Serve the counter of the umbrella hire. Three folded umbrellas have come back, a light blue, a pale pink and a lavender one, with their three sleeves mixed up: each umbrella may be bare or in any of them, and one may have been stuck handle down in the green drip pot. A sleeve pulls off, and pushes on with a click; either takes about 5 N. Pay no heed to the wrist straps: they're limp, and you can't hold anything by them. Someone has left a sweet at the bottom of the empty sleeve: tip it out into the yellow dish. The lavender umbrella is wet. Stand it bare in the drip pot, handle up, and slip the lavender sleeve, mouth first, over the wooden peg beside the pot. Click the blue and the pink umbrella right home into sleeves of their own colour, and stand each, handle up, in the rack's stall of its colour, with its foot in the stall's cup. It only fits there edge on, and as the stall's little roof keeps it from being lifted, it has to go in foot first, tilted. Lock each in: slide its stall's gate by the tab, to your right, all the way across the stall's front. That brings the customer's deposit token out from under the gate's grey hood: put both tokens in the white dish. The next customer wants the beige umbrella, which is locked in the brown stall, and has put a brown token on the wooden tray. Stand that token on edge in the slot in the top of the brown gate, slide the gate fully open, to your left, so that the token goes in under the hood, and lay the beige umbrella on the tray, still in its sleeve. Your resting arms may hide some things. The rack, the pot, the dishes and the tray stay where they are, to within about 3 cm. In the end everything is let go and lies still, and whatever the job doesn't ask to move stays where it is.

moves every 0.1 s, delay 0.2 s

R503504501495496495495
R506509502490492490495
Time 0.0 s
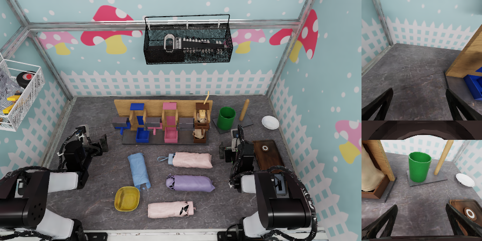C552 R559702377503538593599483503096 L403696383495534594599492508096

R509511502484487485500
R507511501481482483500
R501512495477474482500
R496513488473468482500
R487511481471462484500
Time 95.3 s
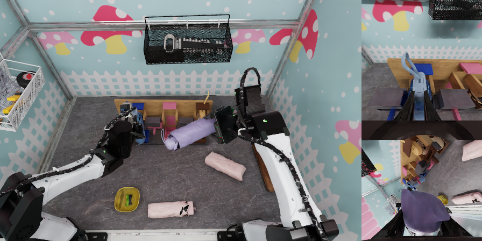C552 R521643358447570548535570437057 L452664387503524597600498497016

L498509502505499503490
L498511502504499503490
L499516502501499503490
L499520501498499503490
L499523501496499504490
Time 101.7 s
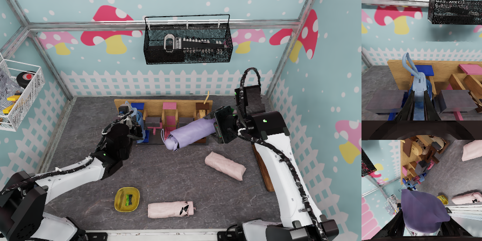C552 R521643358447570548535570437057 L452664387505520598600498496015

L493497496493498502490
L492500497494498501490
L493504498496498501490
L493509498498498501490
L493509498500498501490
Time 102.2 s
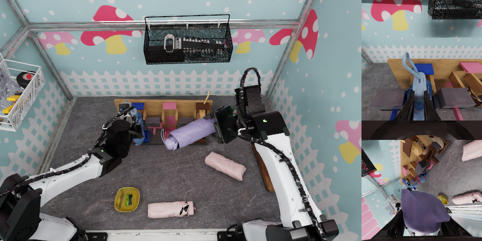C552 R521643358447570548535570437057 L451664387504526596600499496015

L493510499502498501490
L493509500504498502490
L493509501505498502490
L493508502505498503490
L494507503505498504490
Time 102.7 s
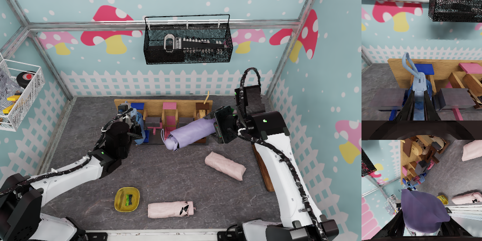C552 R521643358447570548535570437057 L451664387505522597600497496015

L494512503503497504490
L494516503501497504490
L494521502499497504490
L494525502497498504490
L495528501495498505490
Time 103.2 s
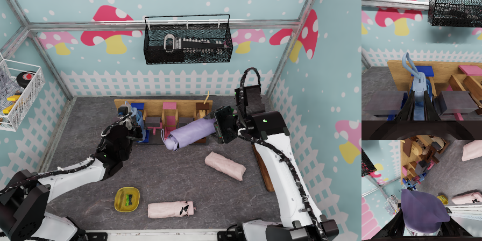C552 R521643358447570548535570437057 L451664388505515599600496495015

L495528501494498505490
L495531500493498506490
L495533500492498506490
L495536500491499506490
L496539500490499506490
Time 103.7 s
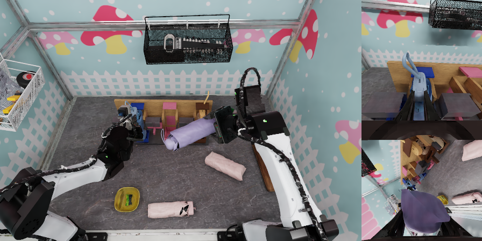C552 R521643358447570548535570437057 L452664388505512599600495496015

L496540500490499507490
L496540500490499507490
L495540499489499507490
L495540499489499507490
L495540499488499507490
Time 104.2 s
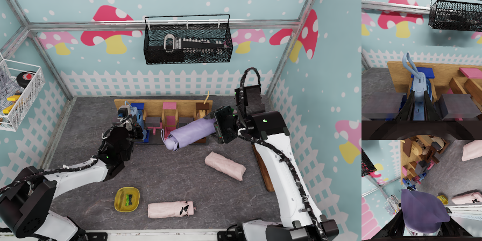C552 R521643358447570548535570437057 L452664388504511599600494496015

L495540499488499507490
L495540499488499507490
L495540499488499507490
L495540499488499507490
L495529497489499507490
L495518494490499507490
L495507491491499507490
L495496489492499507490
L495487487494499507490
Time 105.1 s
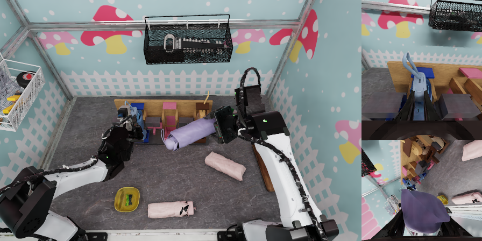C552 R521643358447570548535570437057 L451664388504511599600494496015

L494477486498498506490
L494475486501497504490
L493475487504497502490
L494474488507496501490
L493475489508496500490
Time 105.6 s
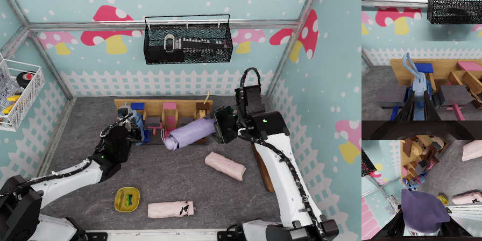C552 R521643358447570548535570437057 L451663384505519598600499495015

L494478488508497500490
L494479488508498500490
L495477488508498499490
L495477491508497498490
L494477493508497498490
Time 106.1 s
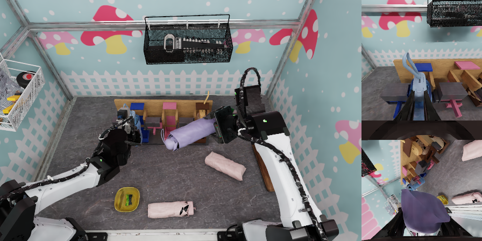C552 R521643358447570548535570437057 L451661381504517598600501496015

L494480495507497498490
L495481496506498498490
L495481496506498498490
L495481496506498498490
L495481496506498498490
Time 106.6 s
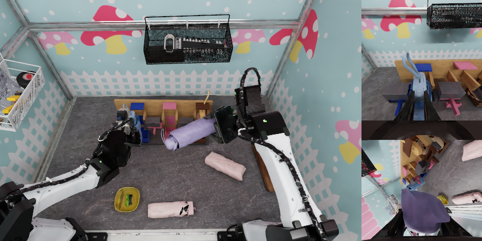C552 R521643358447570548535570437057 L451660380504516599600501496015

L495480496506498498490
L495481496506498498490
L495482496506498499490
L496486497505498499490
L496488497504498499490
L496488497504498499490
L496488497504498499490
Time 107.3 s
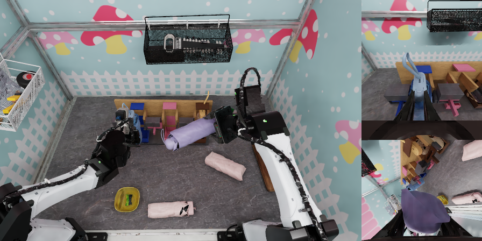C552 R521643358447570548535570437057 L451659380504514599600501496015

L496488497504498499490
L496488498504498499490
L496488498504498499490
L496489498504498499490
L496491498503498500490
L496491498503498500490
L496492498503498500490
L496492498503498500490
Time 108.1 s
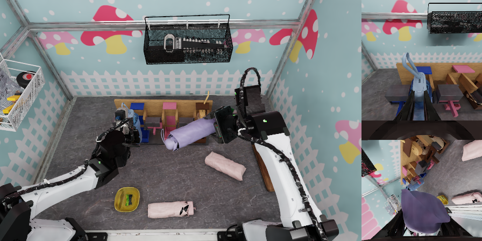C552 R521643358447570548535570437057 L451658379504512599600500496015

L496492499503498500490
L496492499
L496492499
L499497510503498500490
L501501520503498500490
L503511521
L503519519
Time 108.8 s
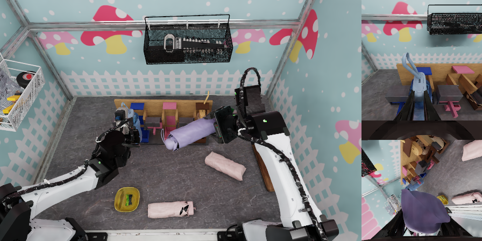C552 R521643358447570548535570437057 L451657380503511599600500497016

L501519513501500499490
L499519510
L497519508496500499490
L496518507492500500490
L495515506488499500490
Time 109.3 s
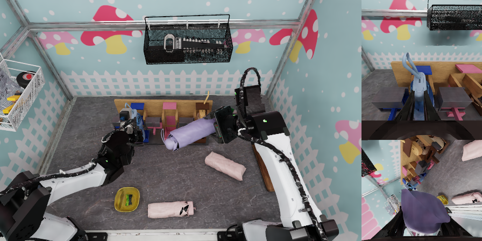C552 R521643358447570548535570437057 L452663384503510599600500497015

L496517505483499501490
L496519504485500502490
L496520503489500502490
L496520502494500502490
L497519503496500503490
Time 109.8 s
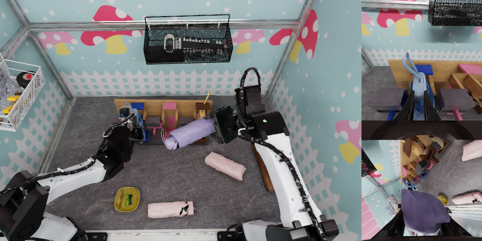C552 R521643358447570548535570437057 L452664386503516599600498497015

L497519504498500503490
L497519504500500503490
L497520506500499503490
L497521507499499503490
L496524507496499504490
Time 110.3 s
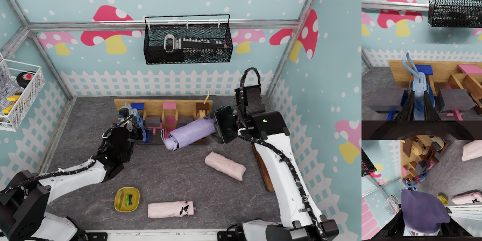C552 R521643358447570548535570437057 L452664386504514599600497497015

L496528506493499504490
L495531505491499504490
L495534505489499505490
L496535505488499505490
L496535505488499505490
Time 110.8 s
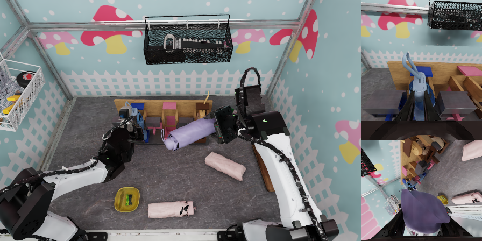C552 R521643358447570548535570437057 L452664387504511599600496496015

L496535505489499505490
L496535505489499505490
L496535505489499505490
L496535505489499505490
L496534505489499505490
L496534504489499505490
L496534504489500505490
L496524501490500506490
L496514497490500506490
L496504495491499506490
L496494492493499505490
L495485489496499504490
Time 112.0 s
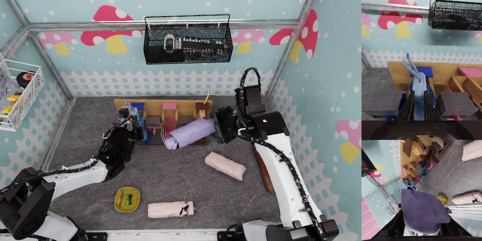C552 R521643358447570548535570437057 L452664387504512599600496497015

L495476487499499503490
L496475487502498502490
L497474488505498501490
L497475489507498500490
L497477489507499499490
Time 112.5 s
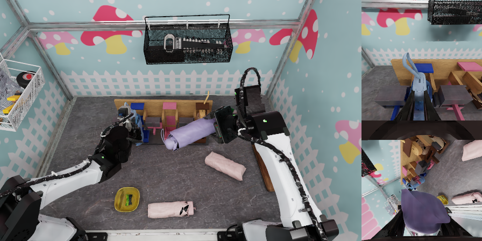C552 R521643358447570548535570437057 L451663384504518598600500496015

L497480488507499499490
L498481488507499499490
L498482490507499499490
L498483493506499499490
L498483495505499498490
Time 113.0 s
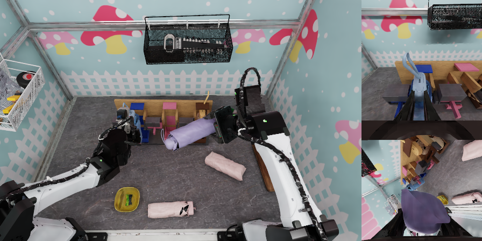C552 R521643358447570548535570437057 L451660381503515599600501497015

L498484496505499498490
L498484496505499498490
L498484496505499498490
L498484496505499498490
L498484496505499498490
L498485497504499498490
L498490498503499499490
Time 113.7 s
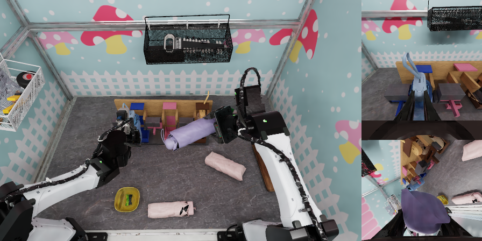C552 R521643358447570548535570437057 L451659380503513599600501497015

L499496499
hold
hold
hold
L502500502505500500490
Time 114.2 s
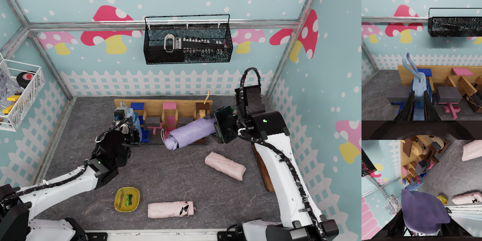C552 R521643358447570548535570437057 L450655379502510599600500498015

L505499504510500500490
L505505513510500500490
L506513523508500501490
L506520521504501500490
L502524517
L499524511
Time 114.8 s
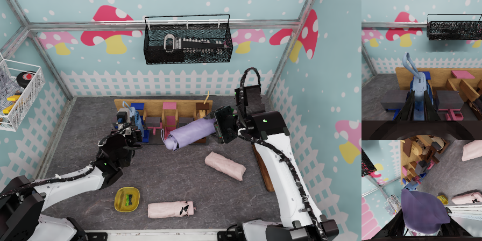C552 R521643358447570548535570437057 L452657382502501600600500498015

L498526509499500501490
L498525508494501502490
L497522507490501502490
L497521506486501502490
L497520506483500502490
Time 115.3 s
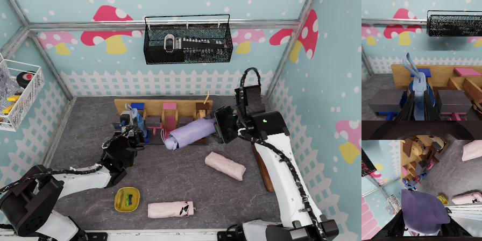C552 R521643358447570548535570437057 L453663384502500600600499497015

L498518506486500501490
L498520506490500502490
L498519506494500501490
L499518506496501502490
L499518507498501502490
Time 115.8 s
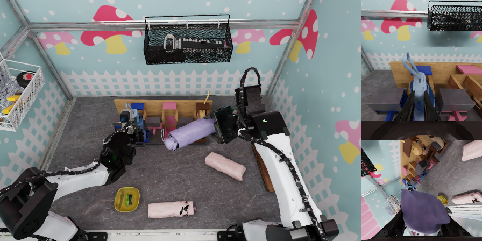C552 R521643358447570548535570437057 L452664385502507600600499498015

L499518508500500501490
L498520508
L498521508499500502490
L498524508496500503490
L498527508494500503490
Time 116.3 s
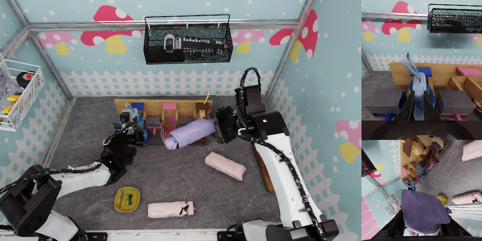C552 R521643358447570548535570437057 L453664386502503600600497498015

L498530508491501503490
L498533509490501503490
L498534509489501503490
L499534509489501504490
L499534508489501504490
L499534508489501504490
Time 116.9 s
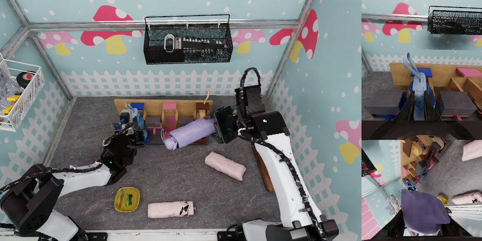C552 R521643358447570548535570437057 L452664386502502600600497498015

L499534508489501504490
L499534508489501504490
L499534508489501504490
L499534508489501505490
L499534507490501505490
L500534507490501505490
L499526506490501505490
L499518504490501505490
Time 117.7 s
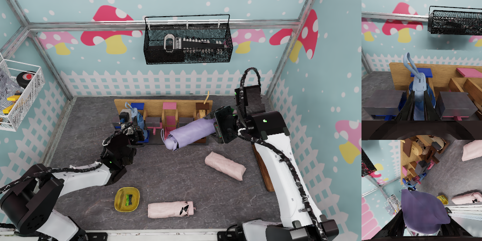C552 R521643358447570548535570437057 L452664386503502600600496498015

L499511502490501505490
L498503501490501505490
L498496498492500504490
L497489496494500503490
L496489497494499502490
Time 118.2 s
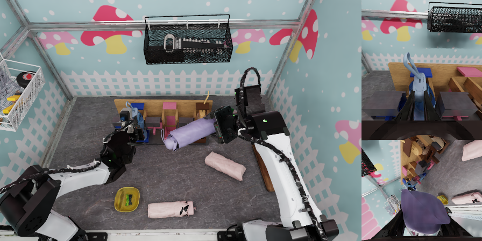C552 R521643358447570548535570437057 L453664387503506600600498497015

L496489498494499501490
L495491499493499500490
L495493499492499499490
L496497500495499499490
L497502501497499499490
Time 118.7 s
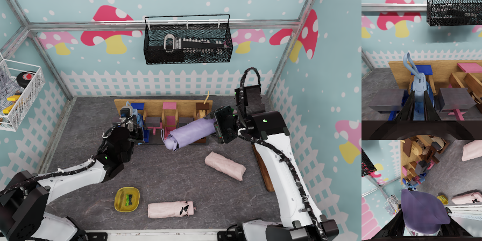C552 R521643358447570548535570437057 L452664386503516599600501496015

L497505502500499499490
L497508502501499499490
L497508503504499499490
L498507504505499499490
L498506505506499500490
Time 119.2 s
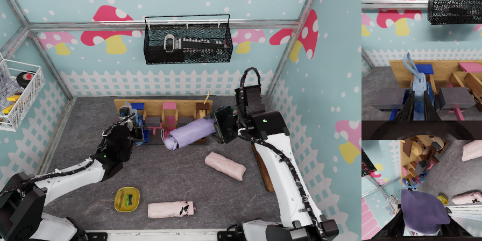C552 R521643358447570548535570437057 L452664386503517598600500497015

L497506505506499501490
L497508505505499501490
L496510505505499502490
L497515505502499502490
L496520505499499503490
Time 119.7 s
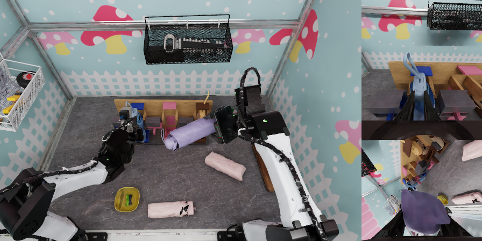C552 R521643358447570548535570437057 L452664386504509600600497496015

L496523504496499503490
L496523504495499504490
L497526504494499504490
L497529504493499504490
L497532504493499504490
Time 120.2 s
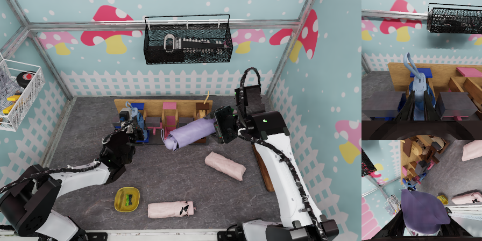C552 R521643358447570548535570437057 L452664387504504600600496496015

L498535504492499504490
L498537504491499505490
L498537504491499505490
L498536504490500505490
L498536504490500505490
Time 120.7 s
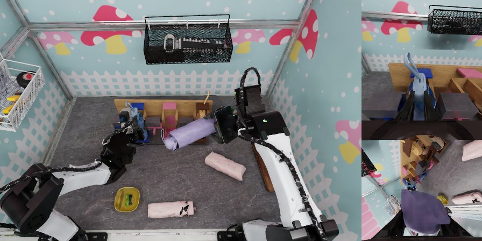C552 R521643358447570548535570437057 L452664387503503600600496497015

L498537504490500505490
L498537504490500505490
L498537504489500505490
L498537504489500505490
L498537504489500505490
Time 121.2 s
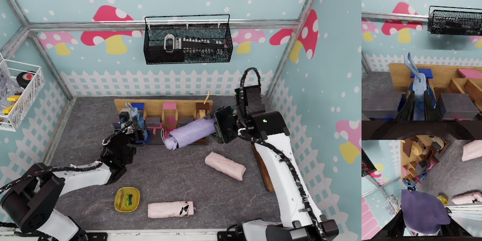C552 R521643358447570548535570437057 L452664387503502600600495497016

L498528503490500505490
L498519502491500505490
L497510501492500505490
L497502500492500505490
L496494498494500505490
L496485497496500504490
L495484499499499503490
L495483501
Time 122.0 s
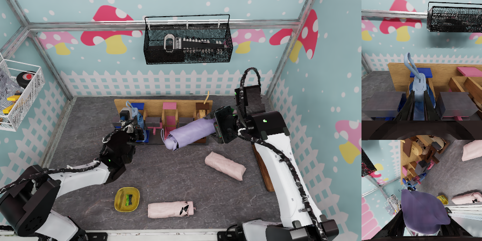C552 R521643358447570548535570437057 L452664387504506600600498496016

L494484502504498500490
L494484503505498500490
L493484503506498500490
L493484504507498500490
L493488504507498499490
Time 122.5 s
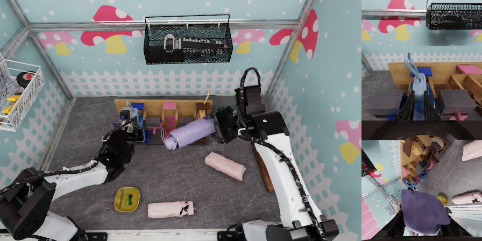C552 R521643358447570548535570437057 L452663386505509600600500495016

L492493504506497499490
L492499505505497499490
L492504505503497500490
L492509505501497500490
L493515504
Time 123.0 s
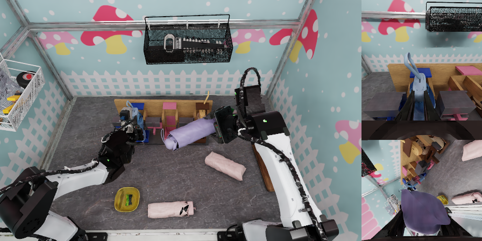C552 R521643358447570548535570437057 L453663387505506600600500495016

L493520504497497501490
L494523504496497502490
L494525504494497502490
L494526504494497502490
L494528504493498503490
